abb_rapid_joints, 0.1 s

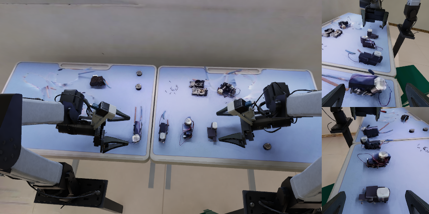R joints 3 100 37 -25 -68 -84, 225 -142 54, -4 92 -38, 100 1 -7, 91. L joints 3 88 24 -26 74 79, 183 159 74, 5 -96 -28, -98 -11 17, 91. Camera -79 1 727, 47 7 -88, 8 -100 -4
T_ROB_R: MoveAbsJ [3.0,99.9,36.6,-24.7,-67.6,-83.6], vmax, fine, tool0;
T_ROB_R: g_MoveTo 91.0;
T_ROB_L: MoveAbsJ [2.9,88.1,24.4,-26.0,73.6,79.4], vmax, fine, tool0;
T_ROB_L: g_MoveTo 91.0;

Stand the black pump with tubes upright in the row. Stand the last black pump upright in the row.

T_ROB_R: MoveAbsJ [2.7,97.2,44.3,-34.7,-59.7,-92.3], vmax, fine, tool0;
T_ROB_R: g_MoveTo 92.1;
T_ROB_L: MoveAbsJ [9.1,80.9,31.5,-45.4,67.4,87.2], vmax, fine, tool0;
T_ROB_L: g_MoveTo 92.2;
